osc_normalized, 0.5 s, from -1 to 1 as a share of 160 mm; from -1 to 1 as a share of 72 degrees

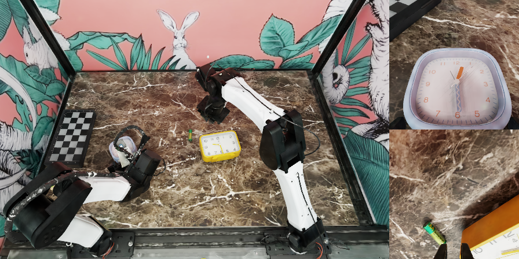R 413 -43 84, 9 13 -99, -60 -78 -15, 13. L 285 259 34, 73 43 -53, 51 -86 -1, 95. Camera -83 20 836, 52 -1 -85, -1 -100 0

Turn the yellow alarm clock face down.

[0.000, 0.000, 0.002, 0.000, 0.000, 0.000, 0.73, -0.001, 0.000, 0.000, 0.000, 0.000, 0.000, -1.00]
